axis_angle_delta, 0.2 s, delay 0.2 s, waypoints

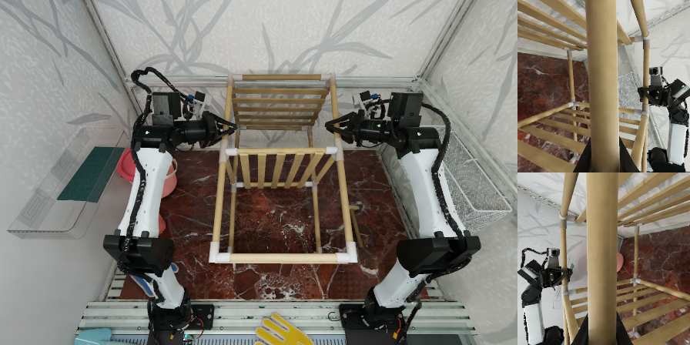R 418 -149 442, 47 84 -27, 28 -43 -86, 16. L 412 138 437, 43 -85 -29, -29 -43 85, 16. Camera -120 64 893, 63 -1 -78, 0 -100 1

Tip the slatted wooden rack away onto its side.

right position: 2.0 0.0 -1.0; rotation: 0.17 0.96 0.23 4.7; gripper: 0.0
left position: 3.0 1.0 -1.0; rotation: -0.10 0.94 0.32 3.8; gripper: 0.0
